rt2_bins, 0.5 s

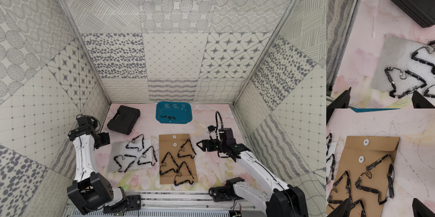R 257 -197 127, 49 50 -72, 21 -86 -46, 80. L 283 419 197, 29 8 -95, 26 -96 -1, 80. Camera -94 78 915, 65 -5 -76, -8 -100 -1

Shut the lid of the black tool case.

1 128 128 128 128 128 128 36 128 128 128 128 128 128 37
